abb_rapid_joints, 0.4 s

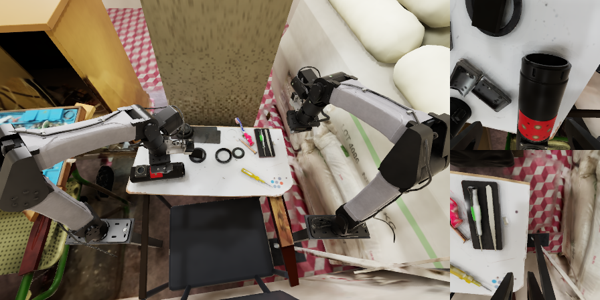R joints 22 101 85 -67 3 18, 329 -283 135, 13 2 -99, 6 -100 -1, 16. L joints -45 97 73 -63 -3 34, 230 201 94, 6 2 -100, -98 -19 -7, 90. Camera -88 -1 727, 49 -2 -87, -2 -100 2
T_ROB_R: MoveAbsJ [22.0,100.7,85.4,-66.8,2.7,18.3], vmax, fine, tool0;
T_ROB_R: g_MoveTo 16.2;
T_ROB_L: MoveAbsJ [-44.7,97.3,72.9,-63.0,-2.8,34.4], vmax, fine, tool0;
T_ROB_L: g_MoveTo 90.4;

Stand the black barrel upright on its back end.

T_ROB_L: MoveAbsJ [-44.9,97.0,72.0,-65.7,-0.4,37.8], vmax, fine, tool0;
T_ROB_L: g_MoveTo 91.6;
